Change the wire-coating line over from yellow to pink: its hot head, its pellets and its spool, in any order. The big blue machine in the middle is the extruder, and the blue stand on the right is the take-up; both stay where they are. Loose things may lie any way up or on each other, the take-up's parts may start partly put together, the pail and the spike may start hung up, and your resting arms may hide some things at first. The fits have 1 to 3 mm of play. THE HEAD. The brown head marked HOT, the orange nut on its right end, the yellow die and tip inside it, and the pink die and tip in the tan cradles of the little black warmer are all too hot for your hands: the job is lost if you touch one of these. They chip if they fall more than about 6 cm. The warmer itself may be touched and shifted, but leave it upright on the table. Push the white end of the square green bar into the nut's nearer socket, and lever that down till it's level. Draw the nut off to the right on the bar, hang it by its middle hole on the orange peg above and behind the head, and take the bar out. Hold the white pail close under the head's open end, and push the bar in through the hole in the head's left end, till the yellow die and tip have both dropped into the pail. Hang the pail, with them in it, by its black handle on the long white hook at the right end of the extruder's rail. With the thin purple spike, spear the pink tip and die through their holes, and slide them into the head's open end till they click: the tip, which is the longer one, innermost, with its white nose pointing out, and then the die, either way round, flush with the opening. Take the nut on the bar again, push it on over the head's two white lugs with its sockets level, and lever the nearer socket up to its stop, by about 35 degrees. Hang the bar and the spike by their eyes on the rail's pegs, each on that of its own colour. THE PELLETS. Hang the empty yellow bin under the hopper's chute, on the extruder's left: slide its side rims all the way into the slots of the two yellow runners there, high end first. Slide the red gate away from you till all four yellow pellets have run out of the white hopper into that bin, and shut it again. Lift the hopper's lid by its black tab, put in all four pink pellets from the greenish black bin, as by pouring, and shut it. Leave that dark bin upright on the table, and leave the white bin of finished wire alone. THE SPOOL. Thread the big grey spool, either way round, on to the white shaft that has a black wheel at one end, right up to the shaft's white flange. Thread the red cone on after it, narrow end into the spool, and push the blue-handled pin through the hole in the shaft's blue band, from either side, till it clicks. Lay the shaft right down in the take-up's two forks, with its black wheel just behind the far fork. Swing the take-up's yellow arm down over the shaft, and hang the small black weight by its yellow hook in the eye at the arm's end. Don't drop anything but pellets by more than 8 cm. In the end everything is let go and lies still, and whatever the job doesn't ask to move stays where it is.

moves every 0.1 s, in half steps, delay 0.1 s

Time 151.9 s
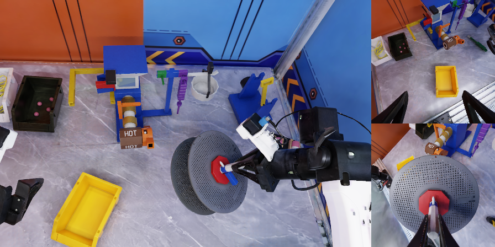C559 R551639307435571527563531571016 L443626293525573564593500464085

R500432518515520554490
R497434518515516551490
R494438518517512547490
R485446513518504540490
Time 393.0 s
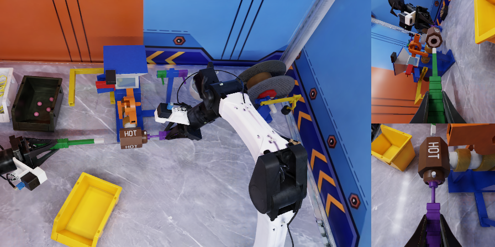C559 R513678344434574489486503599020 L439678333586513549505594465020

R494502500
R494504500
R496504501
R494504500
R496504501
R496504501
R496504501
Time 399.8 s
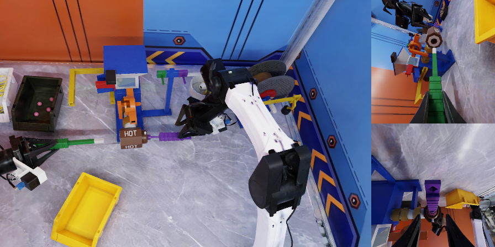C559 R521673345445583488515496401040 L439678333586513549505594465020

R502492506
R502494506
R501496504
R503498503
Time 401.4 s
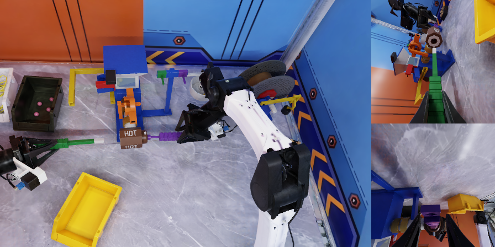C559 R521681345445583491511496401040 L439678333586513549505594465020

R481496493505500506500
R481496493505500506500
R482496494505500506500
R483494493505500506500
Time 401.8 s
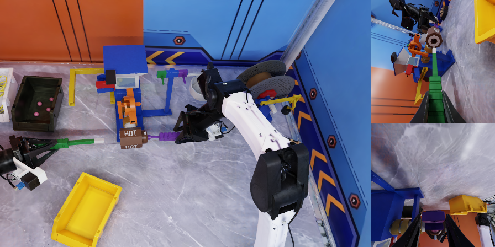C559 R520683345445583492510496401040 L439678333586513549505594465020

R486490493504500505500
R487486491504498505500
R487484491504498505500
R488484492504498505500
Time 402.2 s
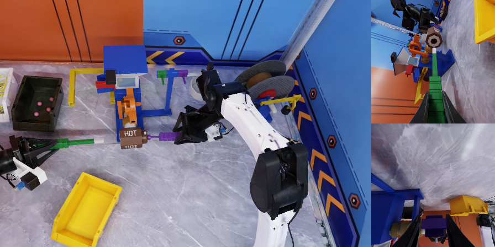C559 R520684345445583492509496401040 L439678333586513549505594465020

R489484491504498505500
R491484492504498505500
R493484492
R495488497
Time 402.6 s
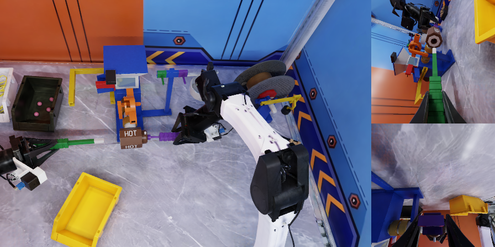C559 R519683344444582493510498401040 L439678333586513549505594465020

R497496497
hold
hold
hold
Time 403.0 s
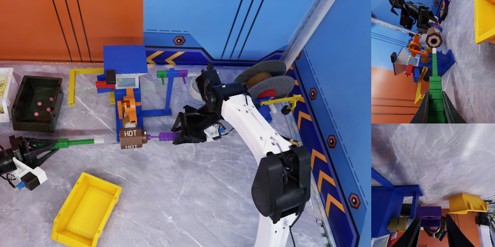C559 R518682344443582493510498401040 L439678333586513549505594465020

hold
R500502500500500500469
R500502500500500500469
R500502500500500500483
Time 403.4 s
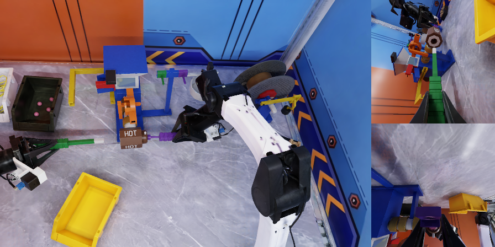C559 R518682344443582493510498401020 L439678333586513549505594465020

R500502500500500500489
R500502500500500500489
R500502500500500500489
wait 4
R503498500500500494490
R506492500499500490490
R510488502501500486490
R511484504503500482490
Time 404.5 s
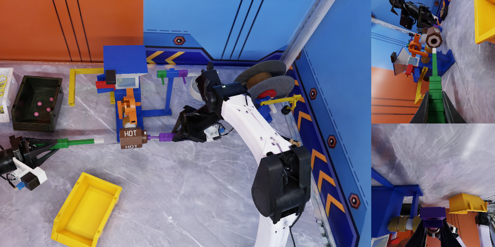C559 R518681344444582493510498401020 L439678333586513549505594465020

R511488504503500485490
R510492505501500489490
R507494505501500492490
R507494505500500494490
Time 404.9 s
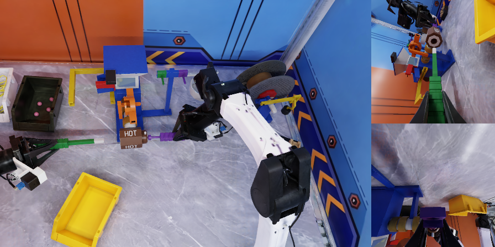C559 R519680344448585494510499401020 L439678333586513549505594465020

R504496505
R504496505
R504498505
R501500504
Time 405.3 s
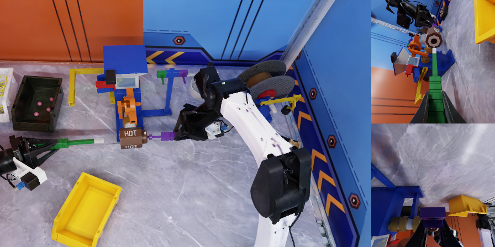C559 R520679344449586494510499401020 L439678333586513549505594465020

R498502504
R498502504
R498504504
R497502503
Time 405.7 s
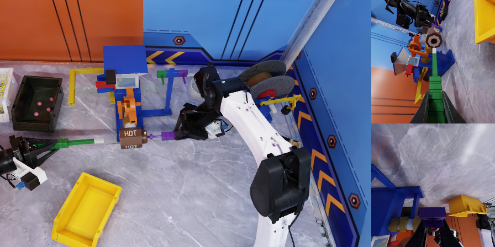C559 R520679344450586494510498401020 L439678333586513549505594465020

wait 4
R527500503
R555498508
R569498506501502502490
R576498503
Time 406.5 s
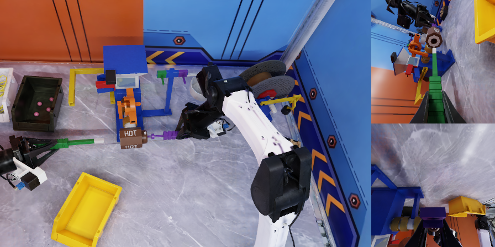C559 R525680345449586494511499401020 L439678333586513549505594465020

R570498498
R567494498500500503490
R568490499503498497490
R571488502508498493490
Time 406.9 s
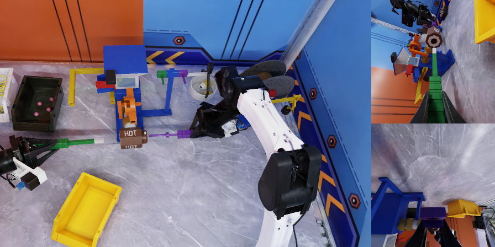C559 R536680348448586495510500400020 L439678333586513549505594465020

R546482498512490490490
R523476493518484487490
R509470495522482483490
R505464496525482483490
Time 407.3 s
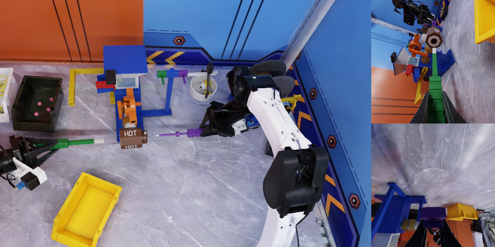C559 R539680348452588496516504401020 L439678333586513549505594465020

R505460503534478478490
R510458512542476475490
R515464511542474472490
R517472507539472469490
